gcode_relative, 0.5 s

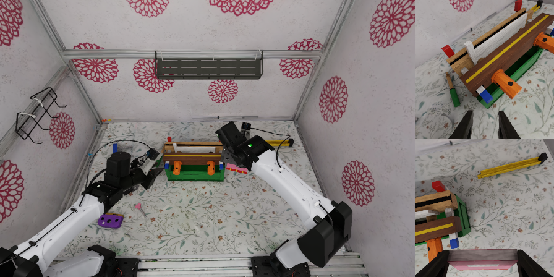R 327 -171 243, 58 -14 -80, -26 -97 -2, 79. L 316 142 191, 67 -52 -53, -68 -71 -17, 31. Camera -117 -51 881, 64 0 -77, -1 -100 -1

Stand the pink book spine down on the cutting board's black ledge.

T1 G91 G1 X18.2 Y60.2 Z24.9 A-4.2 B-10.4 C6.4 S37.4
T2 G91 G1 X0.0 Y0.0 Z0.0 A0.0 B0.0 C0.0 S32.5
